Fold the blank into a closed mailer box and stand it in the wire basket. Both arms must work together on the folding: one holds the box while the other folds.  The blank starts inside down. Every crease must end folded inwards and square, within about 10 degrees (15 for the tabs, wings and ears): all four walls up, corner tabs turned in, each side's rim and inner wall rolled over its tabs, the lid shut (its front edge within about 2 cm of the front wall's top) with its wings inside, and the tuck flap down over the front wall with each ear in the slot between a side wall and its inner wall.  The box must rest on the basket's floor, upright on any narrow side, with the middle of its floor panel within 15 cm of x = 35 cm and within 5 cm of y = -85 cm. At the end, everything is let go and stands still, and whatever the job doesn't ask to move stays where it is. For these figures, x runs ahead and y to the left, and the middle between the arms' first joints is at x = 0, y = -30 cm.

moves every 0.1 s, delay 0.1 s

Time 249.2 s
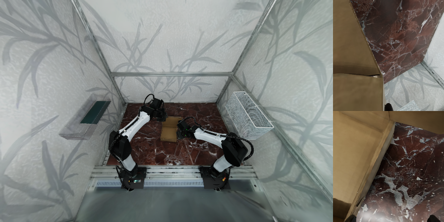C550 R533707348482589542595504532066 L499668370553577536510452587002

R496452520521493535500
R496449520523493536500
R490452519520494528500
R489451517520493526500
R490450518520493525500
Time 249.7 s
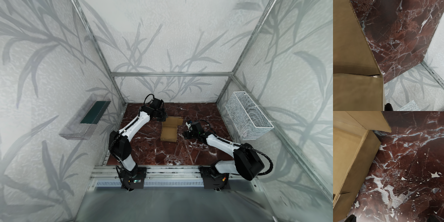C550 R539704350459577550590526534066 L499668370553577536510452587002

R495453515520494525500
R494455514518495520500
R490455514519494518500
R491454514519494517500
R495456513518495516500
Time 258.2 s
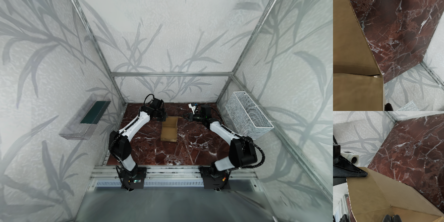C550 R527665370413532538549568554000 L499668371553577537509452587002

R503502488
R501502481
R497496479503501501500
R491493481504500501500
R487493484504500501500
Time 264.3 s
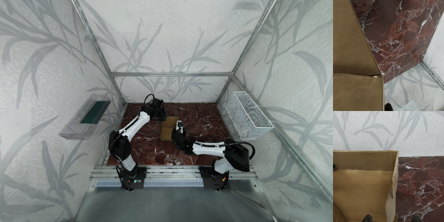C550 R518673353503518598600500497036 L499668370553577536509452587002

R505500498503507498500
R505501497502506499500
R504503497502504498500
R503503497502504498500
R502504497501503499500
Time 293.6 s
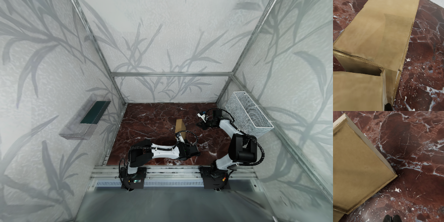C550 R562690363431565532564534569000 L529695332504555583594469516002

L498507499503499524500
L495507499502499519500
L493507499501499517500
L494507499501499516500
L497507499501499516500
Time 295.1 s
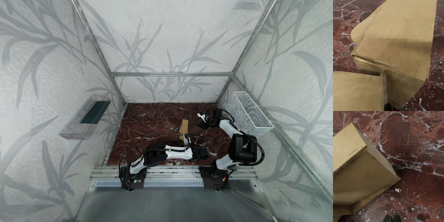C550 R562690363431565532564534569000 L533697332487549586599499516002

L496505499498500502500
L497505499
L498505499
L498505499
L498505499
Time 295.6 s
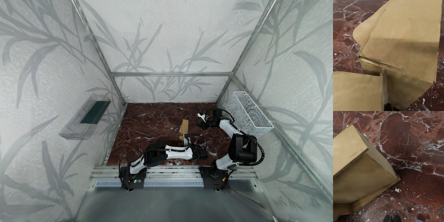C550 R562690363431565532564534569000 L532697332486548586599500516002

L499505499
L499504499
L500503498
L500503498
R500500500500500500540 L500503499498500500521
R500500500500500499540 L500503499498500500521
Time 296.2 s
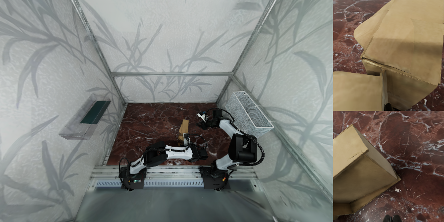C550 R562690363431565532564534569016 L532699332486550585599501516009

R500500500500500499540 L501499501501500500514
R500500500500500500540 L503490503504500498500
R500500500500500500533 L504486505505500498500
R500500500500500500513 L503486505505500498500
L504486504505500498500
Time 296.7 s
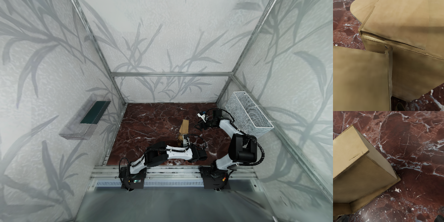C550 R562690363431565532564534569080 L531702331485553583599503516022

L504487504505500498500
L503489503504500498500
L502492502503500498500
L501495501
R501493501499507497500 L503490490
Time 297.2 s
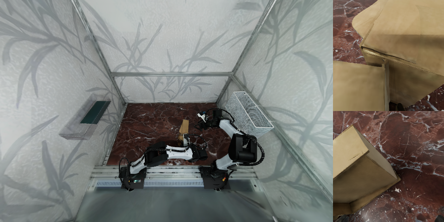C550 R562690363431565532564534569080 L531700332485550585599502516022

R501486501499515494500 L504485479
R502479502498521492500 L506480469
R504477503498525490500 L503481463
R503483503497525491500 L492496471500504497500
R500490501496524492500 L482513480501508493500
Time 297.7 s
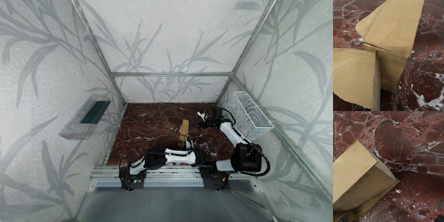C550 R559681361445570545579528555080 L534693320491549587599497511022

R498493499496522493500 L475523487502512488500
R497493497496522493500 L486516490503515479500
R498492497497522493500 L499510491504517473500
R498491496497522493500 L506510490504519471500
R499490496498522492500 L507511489504520471500
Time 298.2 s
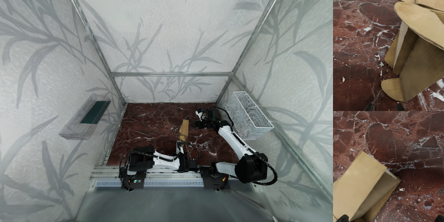C550 R554678358457575551589524539080 L521702317511546588599484496022

R499488497498522492500 L507510488504521471500
R498484498500523492500 L510506487503521471500
R497481499501523492500 L512502486502521471500
R488485499501527491500 L517494488501517476500
R480489500501530490500 L520488490500512481500
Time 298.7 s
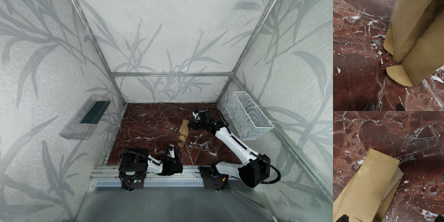C550 R545674353475580555597517520080 L516708315538535585589463475022

R488495504501526492500 L521487492499509486500
R492500506500527491500 L514496493498507492500
R497500506501527491500 L509502493498507496500
R489496505502525491500 L506504493498506498500
R494496504503519493500 L504506494498505499500
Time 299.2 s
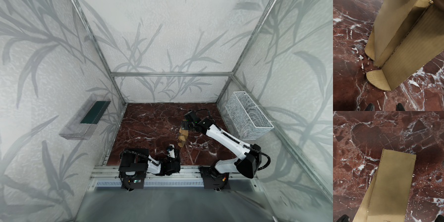C550 R536674352492583555600510499080 L520705314545531584584454472022

R500497505502518493500 L502505496499503500500
R502497505503516493500 L501503498
R497496505503514493500
R497497504503512493500
R500498504502512493500
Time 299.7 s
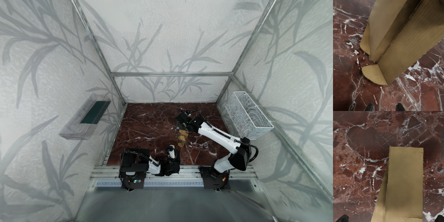C550 R531674351503584555599506485080 L521706313548532582583454469022

R501497505503511493500
R500497504503510493500
R499498504503509493500
R501498504503508494500
R504498505503506494500
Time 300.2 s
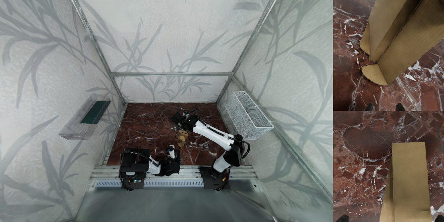C550 R528674350510584553597503477080 L520706313548532582583454469022

R506498506503505494500
R506497507504503495500
R505497507504503495500
R505498507504502495500
R504498506503502495500
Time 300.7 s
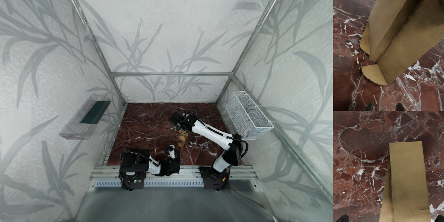C550 R529673351513583554597502474080 L520706313548532582583454469022

R502499504502501497500
R501498502
hold
hold
hold
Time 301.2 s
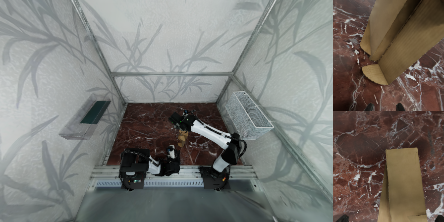C550 R530673352516582555596499473080 L520706313548532582583454469022

hold
R503506503501498500500
R507512506502495500500
R512518509503493500500
R514517510504492500500
R509510512504493502500
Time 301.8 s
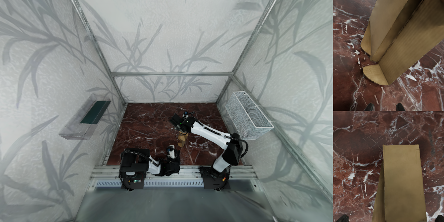C550 R533680352517581556597496477080 L520706313547532582584454470022

R502508511504495503500
R498510509503496504500
R499513506502497503500
R500513505501498503500
R500508505501499503500
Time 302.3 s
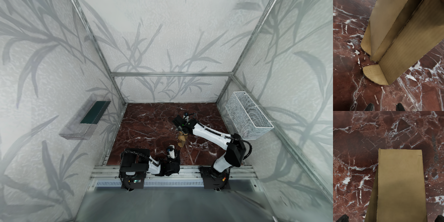C550 R534684355514580559598496481080 L520706313547532582584454470022

R500507504500499503500
R501509504
R502512503
R502515502
R501515502
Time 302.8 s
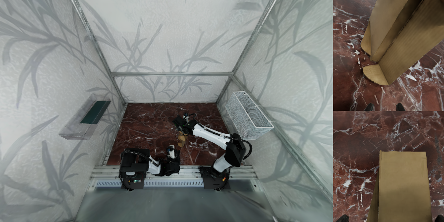C550 R534686356513579560598498480080 L520706313547532582584454470022

R501513502
R501511502
R501510501
R501510500
R501510500
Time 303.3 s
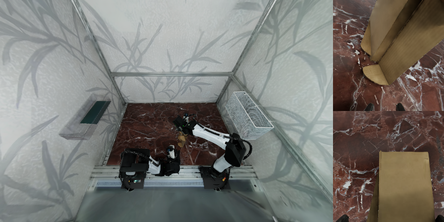C550 R534687357513579561598499480080 L520706313547532582584454470022

R501510499
R501508499
R500505500
R499502500
hold
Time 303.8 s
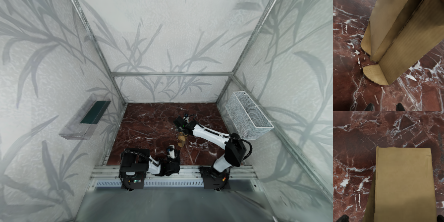C550 R534689357512580559598499481080 L520706313547532582584454470022

hold
hold
hold
R500501500500500500495
R500501500500500500495
R500500500500500500495
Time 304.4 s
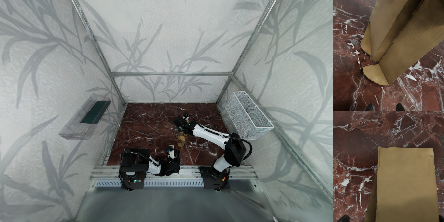C550 R534689357511580559598499482076 L520706313547532582584454470022

R500500500500500500495
R500500500500500500495
R500500500500500500495
R500499500500500500495
R500500500500500500495
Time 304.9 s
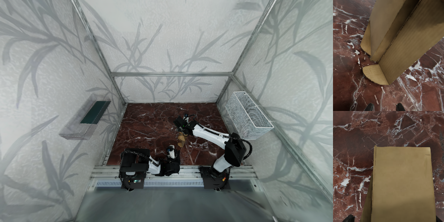C550 R534689356512580559598499482067 L520706313547532582584454470022

R500500500500500500495
R500499500500500500495
R500500500500500500495
R500499500500500500495
R500499500500500500495
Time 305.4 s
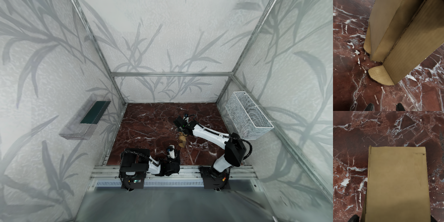C550 R534689356512580559598499482058 L520706313547532582584454470022

R500499500500500500495
R500499500500500500495
R500499500500500500495
R500500500500500500495
R500500500500500500495
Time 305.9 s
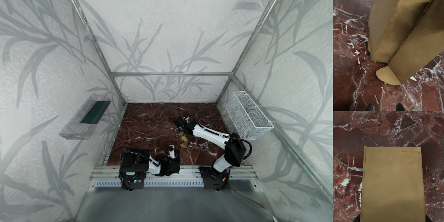C550 R534689356511580559598499482052 L520706313547532582584454470022

R500499500500500500495
R500499500500500500495
R500499500500500500508
hold
R501500500
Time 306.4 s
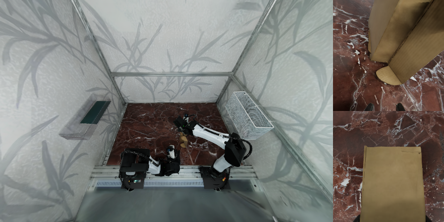C550 R534689356511580559598499482051 L520706313547532582584454470022

R502499500
R502499500
R503500499
R504500499
R504500499
R505500499
R506500499
R506500499
R505500498
R505500498
R505500498
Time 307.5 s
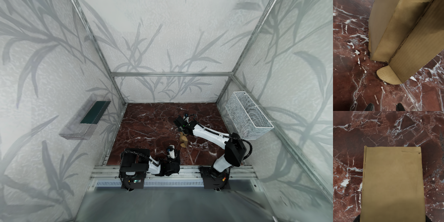C550 R534689357511580559598500482051 L520706313547532582584454470022

R505500498
R504500498
R502500498
R501500498
R501500499
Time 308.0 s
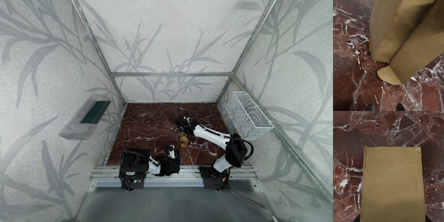C550 R535689356511580559598500482051 L520706313547532582584454470022

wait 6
L515499501500498500495
L530499502500495500495
L531498502500495500490
L534497502500494500491
L531499503500493501493
L527501503500493502495
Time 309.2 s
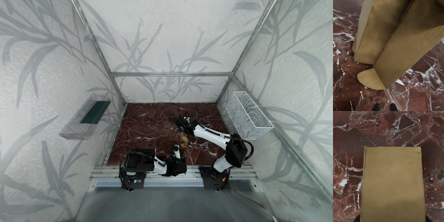C550 R535689356511580559598500482051 L533705314543532584584453474007

L529501503500493502495
L530501504500492503500
L526501504501493503500
L523501509501495503500
L518502516501496504500
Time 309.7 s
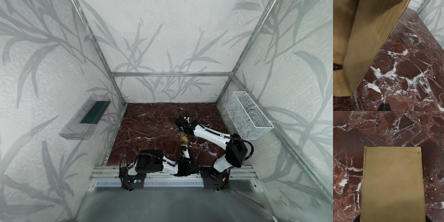C550 R535689356511580559598500482051 L546705314538532587586452480000

L510502525501497503500
L501501532501498502500
L489501538
L485503537
L486501527
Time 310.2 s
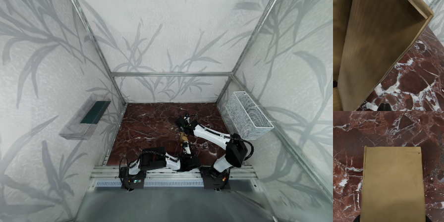C550 R535689356511580559598500482051 L544708326533532589588456484000

L491495519500503499500
L492490510500503498500
L489489504500502498500
L486489501500503498500
L485489500500505497500
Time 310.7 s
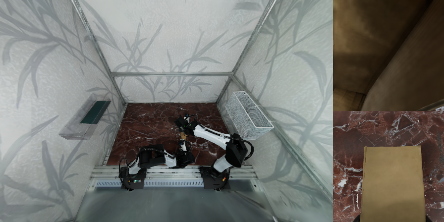C550 R536689356512580559598499482051 L538709328534533588589457483000

L486488501500508496500
L489487504500511496500
L489486508500513496500
L490485509501516495500
L492485511501517495500
